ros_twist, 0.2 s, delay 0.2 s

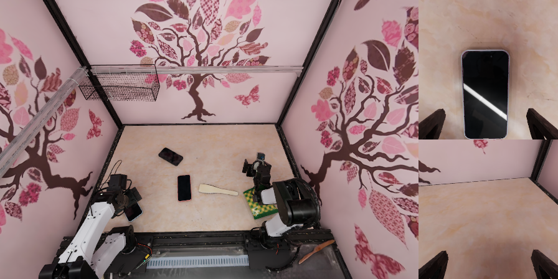R 369 -311 87, 94 -9 -31, -11 -99 -3, 93. L 169 348 60, 27 20 -94, 61 -79 0, 93. Camera -127 -41 893, 64 -2 -77, -3 -100 0

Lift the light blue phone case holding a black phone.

right_twist: {linear: {x: 0.000, y: 0.000, z: 0.000}, angular: {x: 0.00, y: 0.00, z: 0.00}}
right_gripper: {position: 0.093}
left_twist: {linear: {x: 0.013, y: 0.012, z: -0.052}, angular: {x: 0.01, y: -0.02, z: 0.04}}
left_gripper: {position: 0.093}
